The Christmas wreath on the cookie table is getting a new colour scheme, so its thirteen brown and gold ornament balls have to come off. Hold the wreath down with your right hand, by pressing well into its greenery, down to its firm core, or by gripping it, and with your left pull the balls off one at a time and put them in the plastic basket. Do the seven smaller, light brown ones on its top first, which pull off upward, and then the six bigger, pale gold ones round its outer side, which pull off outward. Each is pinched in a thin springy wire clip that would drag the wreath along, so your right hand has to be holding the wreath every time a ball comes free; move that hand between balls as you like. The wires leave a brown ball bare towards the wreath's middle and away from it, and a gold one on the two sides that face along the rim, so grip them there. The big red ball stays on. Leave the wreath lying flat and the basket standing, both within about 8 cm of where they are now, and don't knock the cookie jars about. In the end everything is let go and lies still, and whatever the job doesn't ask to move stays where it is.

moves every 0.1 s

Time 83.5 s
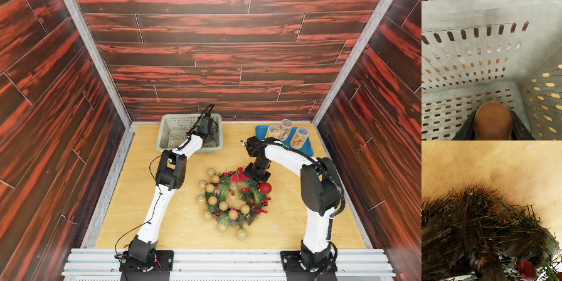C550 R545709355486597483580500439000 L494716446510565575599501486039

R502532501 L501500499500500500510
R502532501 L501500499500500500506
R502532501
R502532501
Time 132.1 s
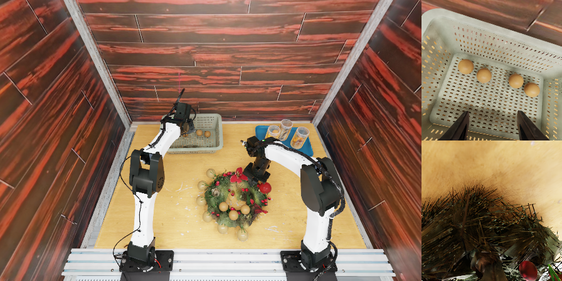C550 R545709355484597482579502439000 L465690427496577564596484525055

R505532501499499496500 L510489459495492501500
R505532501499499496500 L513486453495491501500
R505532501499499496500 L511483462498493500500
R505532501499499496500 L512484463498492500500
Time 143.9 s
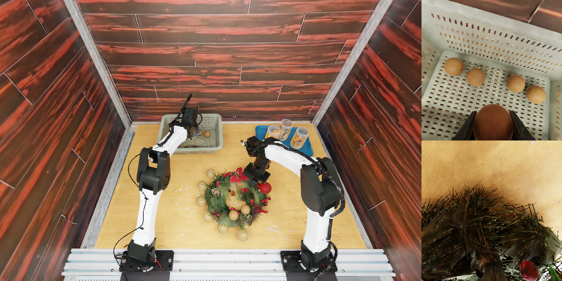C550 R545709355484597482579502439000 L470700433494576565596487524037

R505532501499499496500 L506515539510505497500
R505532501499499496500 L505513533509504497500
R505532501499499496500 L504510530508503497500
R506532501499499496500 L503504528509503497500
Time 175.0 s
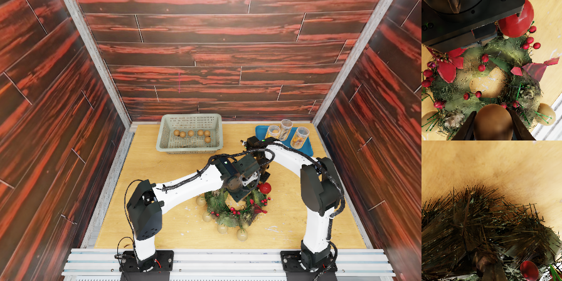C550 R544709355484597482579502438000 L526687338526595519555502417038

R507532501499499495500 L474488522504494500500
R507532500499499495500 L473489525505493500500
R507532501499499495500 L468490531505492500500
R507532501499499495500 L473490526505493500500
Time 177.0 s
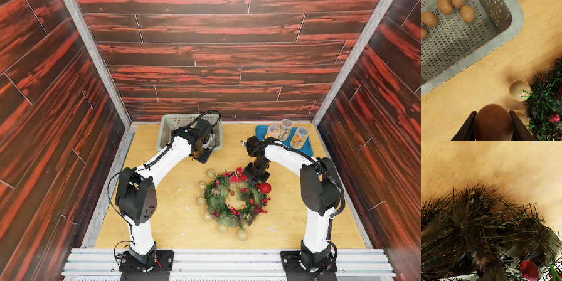C550 R544709355484597482579502438000 L486685382508592539587513453038

R507532500499499495500 L479495533507491501500
R507532501499499495500 L478494534507491501500
R507532501499499495500 L474495540507489501500
R507532500499499495500 L477495534506490501500
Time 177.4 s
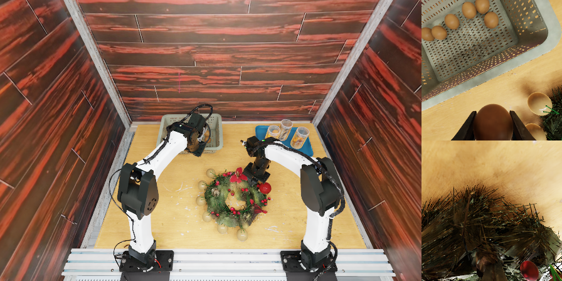C550 R544709355484597482579502438000 L479685391503591542591515461038

R507532500499499495500 L477496534506490501500
R507532501499499495500 L477495533506490501500
R507532501499499495500 L473495539507488500500
R507532501499499495500 L476496532506490501500
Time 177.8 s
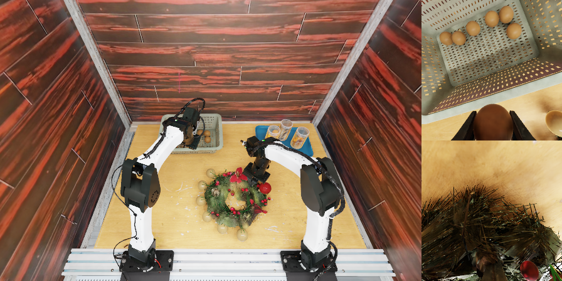C550 R544709355484597482579502438000 L472685400499589545594517470038

R507532500499499495500 L475497531505490501500
R507532500499499495500 L475496533505490501500
R507532501499499495500 L472496538506489501500
R507532501499499495500 L474498529504490501500
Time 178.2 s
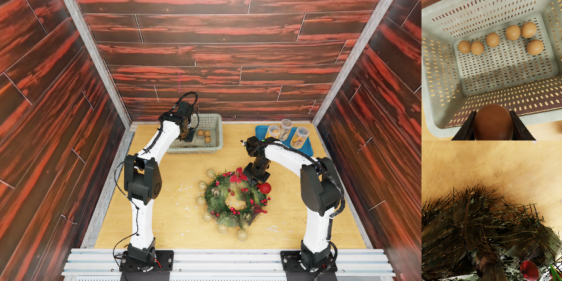C550 R544709355484597482579502438000 L465684411494587549596518479038

R507532500499499495500 L474504527503490502500
R507532500499499495500 L475507528502490502500
R507532501499499495500 L472509534503489501500
R507532500499499495500 L476508526502491501500
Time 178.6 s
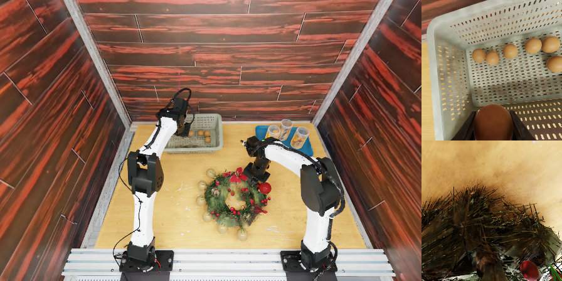C550 R544709355484597482579502438000 L458687420490586550598518488038

R507532501499499495500 L478516522502491502500
R507532501499499495500 L481521522502492502500
R507532500499499495500 L481527528504491502500
R507532501499499495500 L484521525504492501500
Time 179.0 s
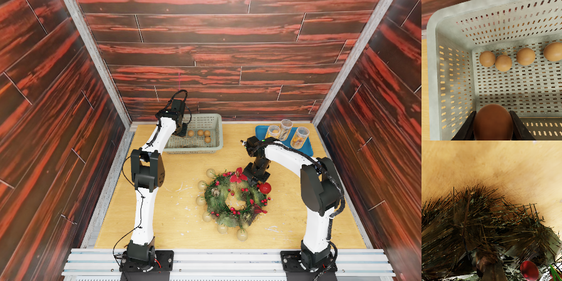C550 R544709355484597482579502438000 L453695426486587548598520494038

R507532501499499495500 L485523523505493501500
R507532500499499495500 L489523523506494501500
R507532501499499495500 L492525524507495500500
R507532500499499495500 L492524519505496501500
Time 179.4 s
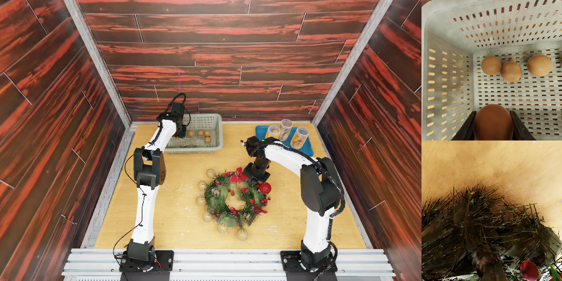C550 R544709355484597482579502438000 L451703431484586549598520497038

R507532501499499495500 L492525516504496501500
R507532501499499495500 L492522514503497501500
R507532500499499495500 L492520513503497501500
R507532501499499495500 L492520511502497501500
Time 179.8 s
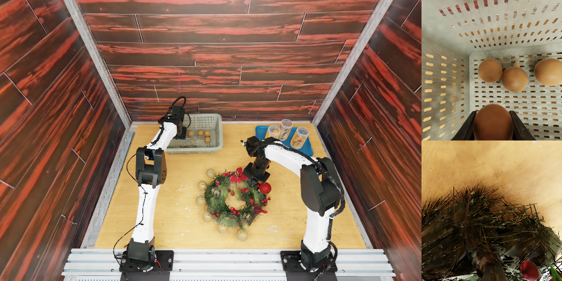C550 R544709355484597482579502438000 L450709433484585549598520499038

R507532500499499495500 L493515510502497501500
R507532500499499495500 L494511510503498501500
R507532501499499495500 L494508510504498501500
R507532500499499495500 L495506511504498500500
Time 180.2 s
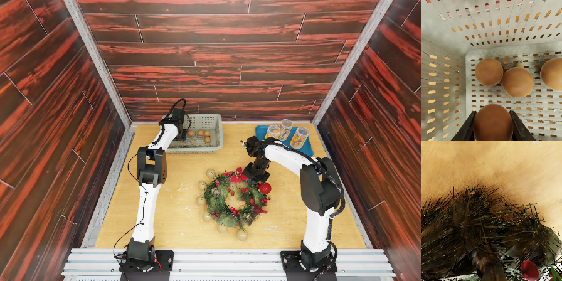C550 R544709355484597482579502438000 L449713434483586549598520499038

R507532500499499495500 L494507510504498501500
R507532501499499495500 L494511509502498501500
R507532500499499495500 L494509508
R507532501499499495500 L495506507
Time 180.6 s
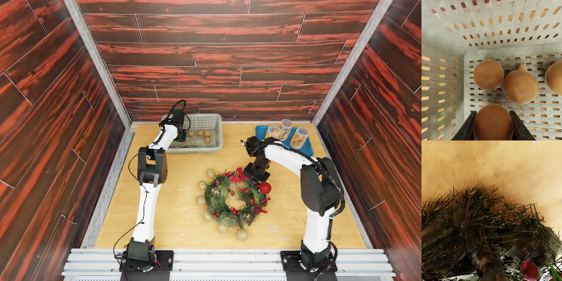C550 R544709355484597482579502438000 L449716435483586549598520499038

R507532501499499495500 L495501507503498501500
R507532500499499495500 L495497507504499501500
R507532500499499495500 L496497507504499501500
R507532501499499495500 L495498507503499501500
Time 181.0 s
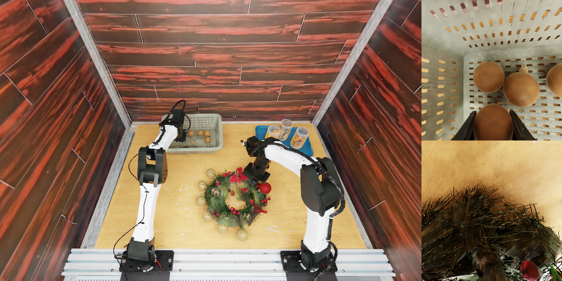C550 R544709355484597482579502438000 L449716436483585550598520500038

R507532500499499495500 L496499504
R507532501499499495500 L496500503
R507532500499499495500 L498500502
R507532500499499495500
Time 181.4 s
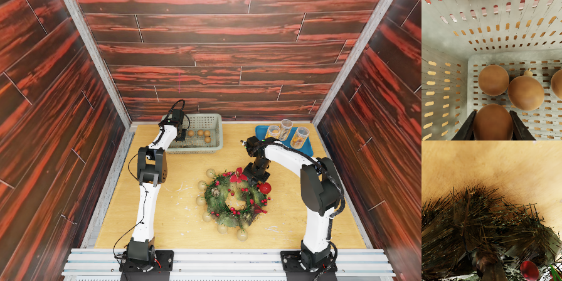C550 R544709355484597482579502438000 L447715437482584551598520501038

R507532500499499495500
R507532501499499495500
R507532501499499495500
R507532500499499495500
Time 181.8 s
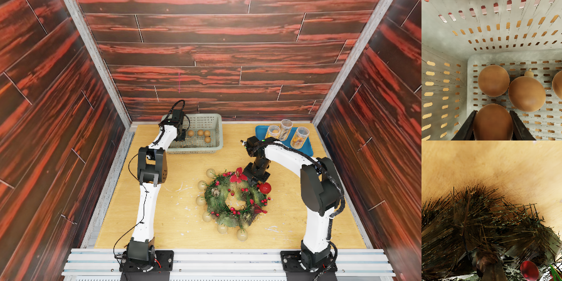C550 R544709355484597482579502438000 L447716437482584551598521501038

R507532501499499495500
R507532501499499495500
R507532500499499495500
R507532501499499495500
R507532501499499495500 L501500499500500500514
R507532500499499495500 L501500499500500500510
R507532500499499495500 L501500499500500500506
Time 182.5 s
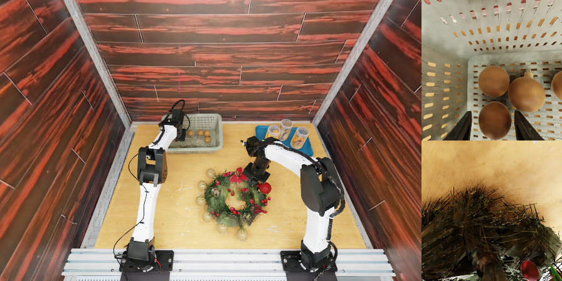C550 R544709355484597482579502438000 L447716437482584551598521501049

R507532501499499495500
R507532501499499495500
R507532500499499495500
R507532500499499495500
R507532501499499495500 L501491496
R507532501499499495500 L502481493
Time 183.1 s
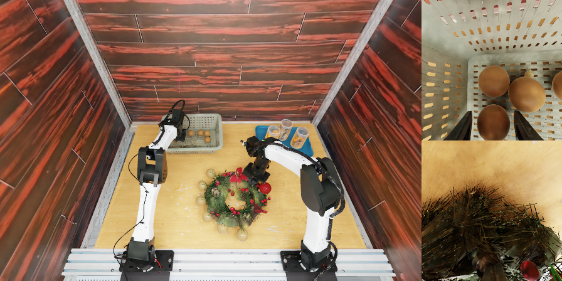C550 R544709355484597482579502438000 L447716437482584551598521501048

R507532500499499495500 L504465487
R507532501499499495500 L504448483500499499500
R507532500499499495500 L510429475503493496518
R507532500499499495500 L515415470506488494518
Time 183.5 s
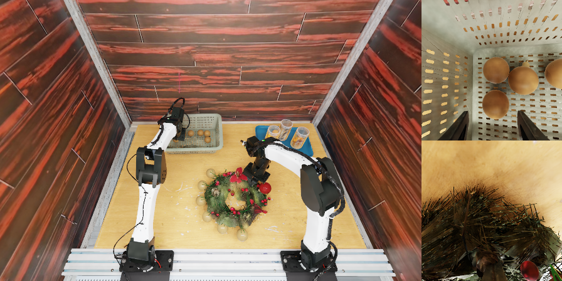C550 R544709355484597482579502438000 L448708433481585549598520503061

R507532501499499495500 L513430476506490494510
R507532500499499495500 L515448471502489494500
R507532500499499495500 L516468467498487494500
R507532500499499495500 L518477462495485494500
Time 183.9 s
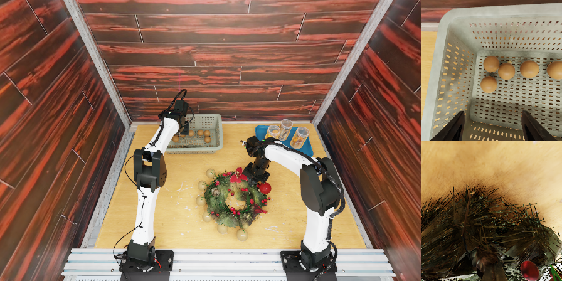C550 R544709355484597482579502438000 L454694426481585550598515513066

R507532501499499495500 L521476459496484493500
R507532501499499495500 L525471458497483492500
R507532500499499495500 L522469461499483492500
R507532500499499495500 L521475459498482492500
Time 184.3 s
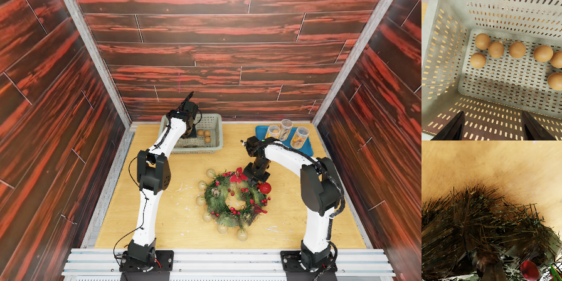C550 R544709355484597482579502438000 L464691416480588543596510525066

R507532500499499495500 L521480458497480492500
R507532500499499495500 L518483461497482492500
R507532500499499495500 L520485459496482492500
R507532500499499495500 L520486458496481492500
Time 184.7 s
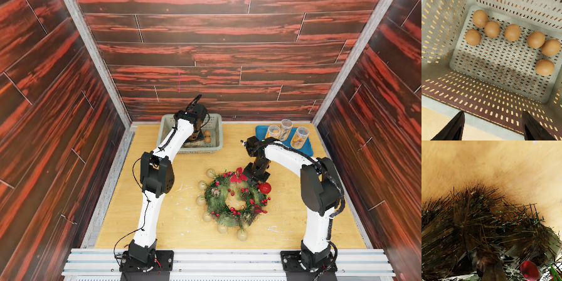C550 R544709355484597482579502438000 L472690407480591537592504539066

R507532500499499495500 L517486460496482493500
R507532501499499495500 L520486458495482492500
R507532500499499495500 L522486456494482492500
R507532500499499495500 L519486459494483492500
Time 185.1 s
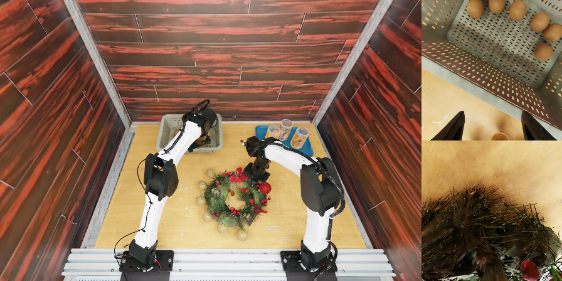C550 R544709355484597482579502438000 L480690398480593531585501552066

R507532501499499495500 L522485458495483491500
R507532500499499495500 L523484458495482491500
R507532500499499495500 L522484458495483491500
R507532500499499495500 L522491457493483492500
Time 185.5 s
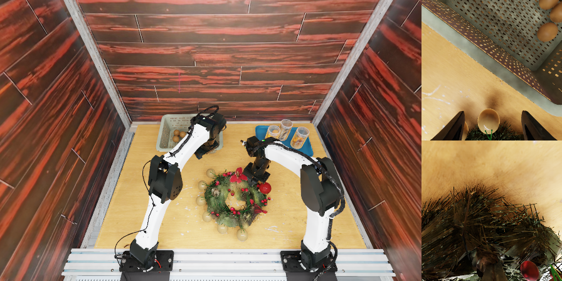C550 R544709355484597482579502438000 L489691388483595524578498563066

R507532500499499495500 L522497457492483494500
R507532500499499495500 L519502458490483495500
R507532500499499495500 L513515464490485496500
R507532500499499495500 L507528470491487497500
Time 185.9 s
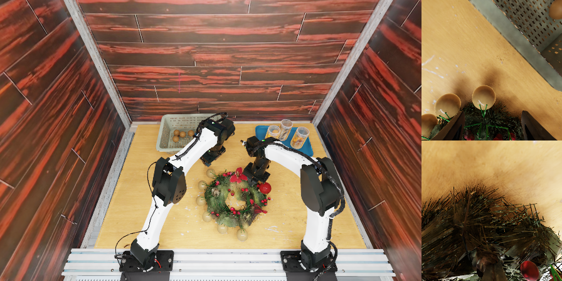C550 R544709355484597482579502438000 L497695379485597517569498572066

R507532500499499495500 L504536475492488498500
R507532500499499495500 L504523484496490497500
R507532500499499495500 L505513493499493496500
R507532500499499495500 L504511495500496496500
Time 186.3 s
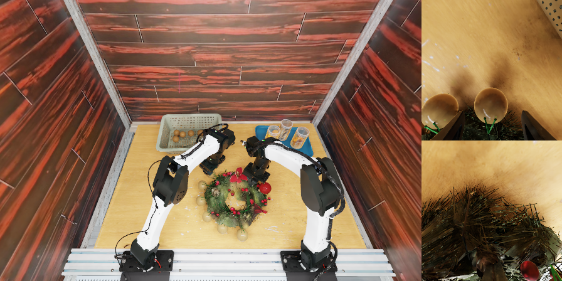C550 R544709355484597482579502438000 L497706376484598511563502578066

R507532500499499495500 L502513493499498497500
R507532500499499495500 L500512492
R507532500499499495500 L501506494
R507532500499499495500 L501502495
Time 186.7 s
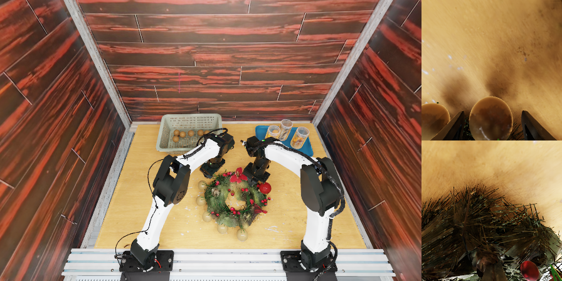C550 R544709355484597482579502438000 L497713375485598511562501578066

R507532500499499495500 L501500494
R507532500499499495500 L500500493
R507532500499499495500 L499501492
R507532500499499495500 L498501492
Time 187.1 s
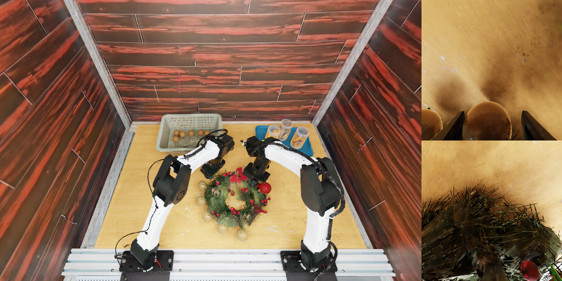C550 R544709355484597482579502438000 L498715376486598512562500578066

R507532500499499495500 L498499492
R507532501499499495500 L498497491
R507532500499499495500 L498495491
R507532501499499495500 L497495490497498500500
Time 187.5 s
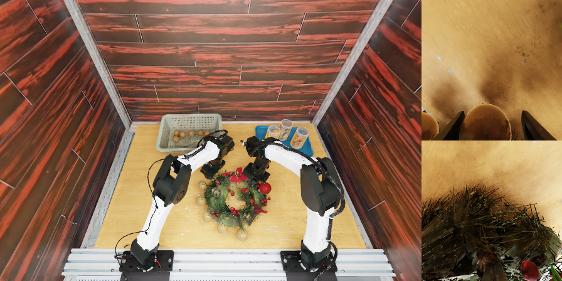C550 R544709355484597482579502438000 L498716376486598513562499578066

R507532500499499495500 L497495490497498501500
R507532500499499495500 L497495490497499501500
R507532500499499495500 L497495491497499501500
R507532500499499495500 L497495492
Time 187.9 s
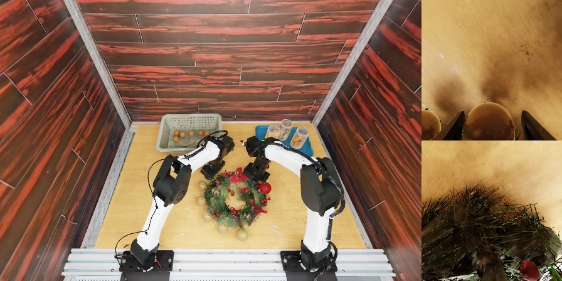C550 R544709355484597482579502438000 L498716375486598511562500579066

R507532500499499495500 L498495494
R507532501499499495500 L499495497
R507532500499499495500 L500495499
R507532500499499495500 L500497500
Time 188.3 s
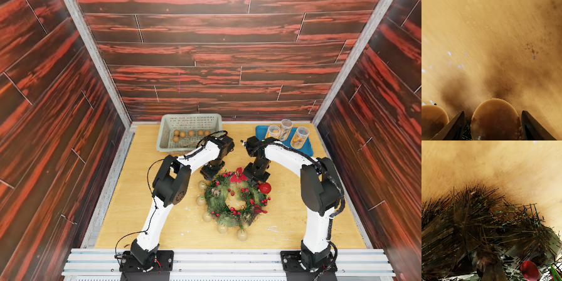C550 R544709355484597482579502438000 L497715374485598509561502579066

R507532500499499495500
R507532500499499495500
R507532500499499495500
R507532500499499495500
R507532500499499495500 L500500501500500500495
R507532501499499495500 L500500501500500500495
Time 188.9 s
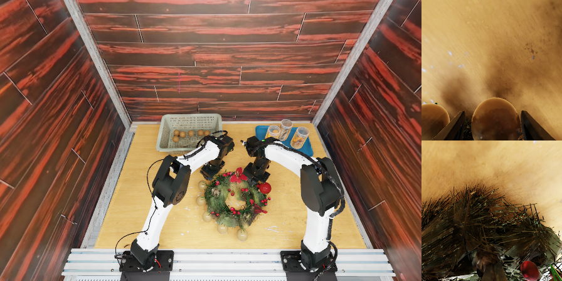C550 R544709355484597482579502438000 L497715374485598509561502579063

R507532500499499495500 L501500501500500500490
R507532500499499495500 L500500501500500500490
R507532500499499495500 L500500501500500500490
R507532500499499495500 L500500501500500500490
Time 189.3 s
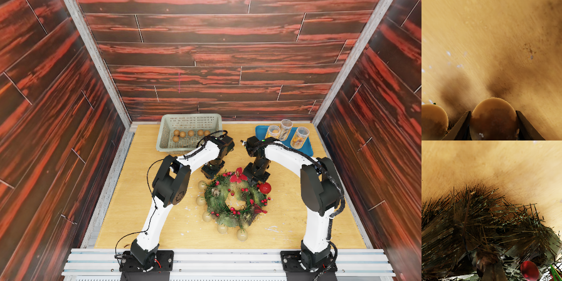C550 R544709355484597482579502438000 L498715374486598510561501579049

R507532500499499495500 L500500500500500500490
R507532500499499495500 L499500499500500500490
R507532500499499495500 L499500499499500500495
R507532501499499495500 L499500499499500500495
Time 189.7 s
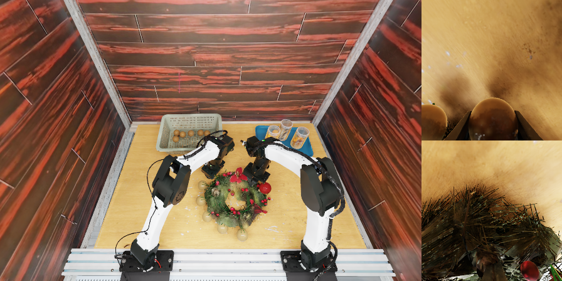C550 R544709355484597482579502438000 L498715374486598510561501579047

R507532500499499495500 L493498505500500500495
R507532500499499495500 L488495510500500500505
R507532500499499495500 L483486516
R507532500499499495500 L476477522
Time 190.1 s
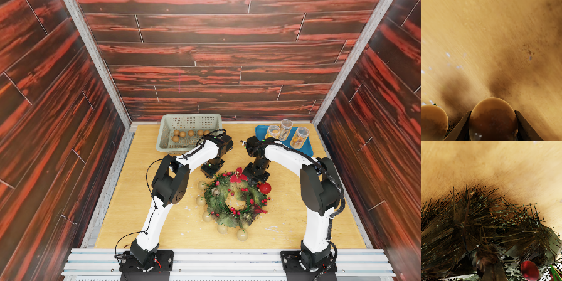C550 R544709355484597482579502438000 L496713375487599509561501579048

R507532500499499495500 L477458522503503502500
R507532501499499495500 L485445516505508503500
R507532501499499495500 L492438516509514504500
R507532501499499495500 L491436519511519506500
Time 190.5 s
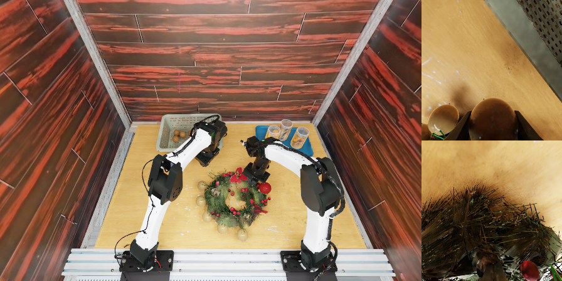C550 R544709355483597482579502438000 L492697383488598515565496576048

R507532501499499495500 L486448529514519506500
R507532501499499495500 L483462537516518507500
R507532501499499495500 L483480533513514506500
R507532501499499495500 L483488541513514506500
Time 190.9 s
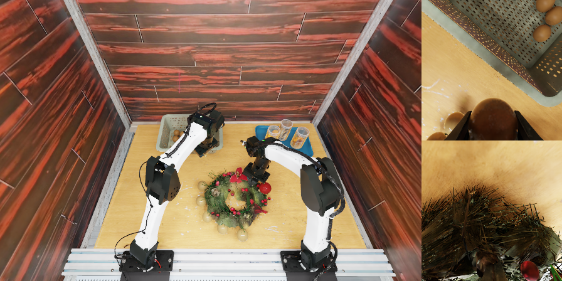C550 R544709355483597482579502438000 L488687389487596526577493564048

R507532501499499495500 L487489549516515504500
R507532501499499495500 L491490547515513503500
R507532501499499495500 L491492552516514503500
R507532501499499495500 L491496555517515504500
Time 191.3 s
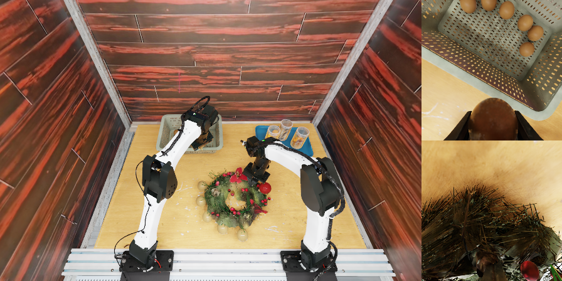C550 R544709355483597482579502438000 L484685399490593536584489553048

R507532501499499495500 L493499552516514504500
R507532501499499495500 L492507554514514505500
R507532501499499495500 L492516555512514506500
R507532501499499495500 L493522554510513506500
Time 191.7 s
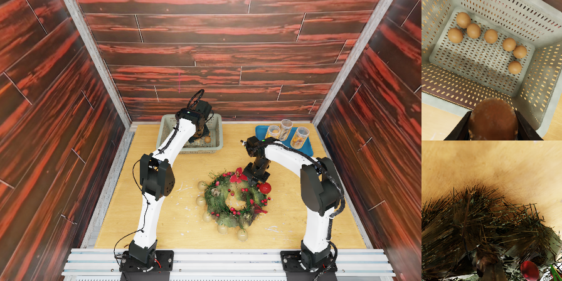C550 R544709355483597482579502438000 L480684411492588547591487540048

R507532501499499495500 L495530554511513505500
R507532501499499495500 L498533552512514503500
R507532501499499495500 L500535552513514502500
R507532501499499495500 L503530542511511501500
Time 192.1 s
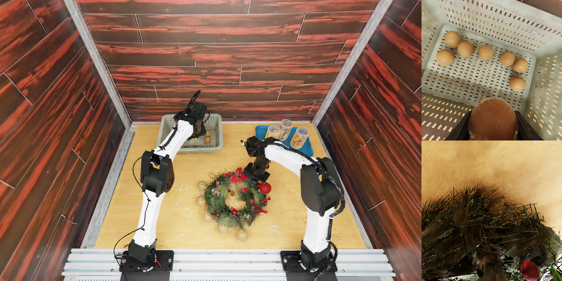C550 R544709355483597482579502438000 L478691421494585553595488529048

R507532501499499495500 L504536539509508500500
R507532501499499495500 L505540535508506500500
R507532501499499495500 L505543534507505500500
R507532500499499495500 L503539529506503500500
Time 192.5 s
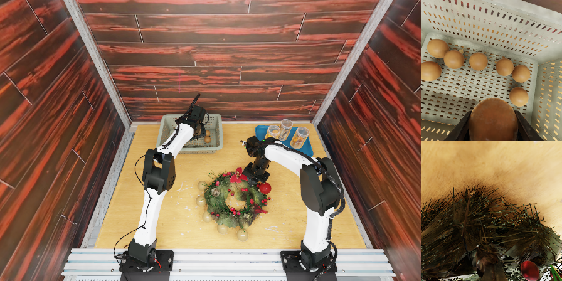C550 R544709355483597482579502438000 L478700427497583556596488524048

R507532501499499495500 L502535526505502499500
R507532501499499495500 L501530524505501499500
R507532501499499495500 L501527523505501499500
R507532501499499495500 L501526522504501499500
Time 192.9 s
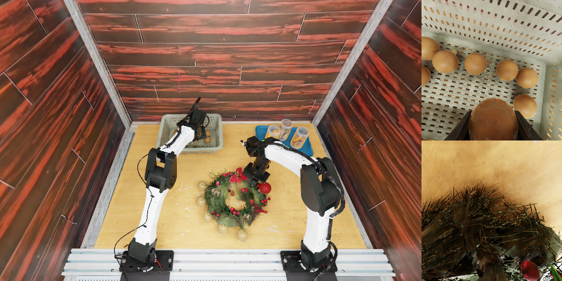C550 R544709355483597482579502438000 L478707430497583556597488523048

R507532501499499495500 L501522520505501499500
R507532501499499495500 L501517520505501499500
R507532501499499495500 L501514521506501499500
R507532501499499495500 L501516520505501499500
